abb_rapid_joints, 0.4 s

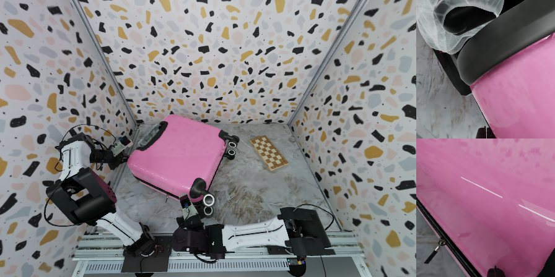R joints 90 109 67 4 62 32, 145 145 162, 88 38 -28, 41 -91 5, 0. L joints 38 106 93 -75 38 88, 342 437 174, 40 -50 -77, -78 -63 0, 0. Camera -58 62 802, 64 -2 -77, -1 -100 1
T_ROB_R: MoveAbsJ [90.2,108.6,67.2,3.9,62.0,31.6], vmax, fine, tool0;
T_ROB_R: g_MoveTo 0.0;
T_ROB_L: MoveAbsJ [37.7,105.7,92.6,-75.2,38.2,88.2], vmax, fine, tool0;
T_ROB_L: g_MoveTo 0.0;

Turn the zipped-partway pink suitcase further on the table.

T_ROB_R: MoveAbsJ [87.2,95.0,51.6,5.6,63.2,33.4], vmax, fine, tool0;
T_ROB_L: MoveAbsJ [38.0,95.3,77.5,-75.8,47.9,94.0], vmax, fine, tool0;
